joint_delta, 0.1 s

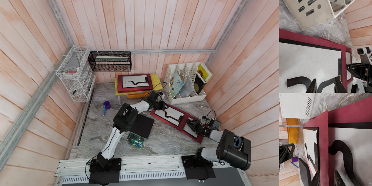R joints -33 77 15 5 -52 30, 262 -315 48, 71 48 -52, -34 -41 -85, 21. L joints -40 135 97 -3 38 -38, 387 -156 80, 5 -86 -51, -36 -50 79, 26. Camera -104 103 896, 62 -4 -78, -4 -100 2

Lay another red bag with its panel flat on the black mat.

R500500500500501500499 L500500500500500500501
